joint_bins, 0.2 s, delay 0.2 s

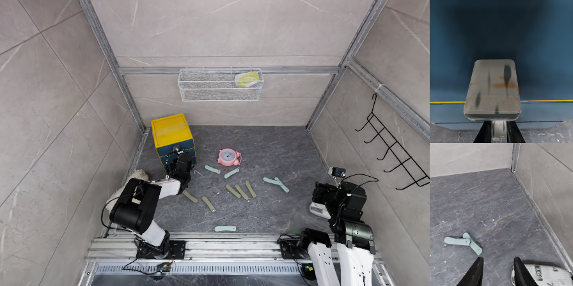R joints -14 21 38 -48 0 0, 190 -355 228, 83 -22 -51, -25 -97 0, 33. L joints -18 90 34 25 -34 -18, 406 267 108, 85 30 -44, 33 -94 -1, 14. Camera -135 70 875, 65 1 -76, 0 -100 -1

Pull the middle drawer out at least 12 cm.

128 128 128 128 128 128 91 112 109 114 112 111 113 0
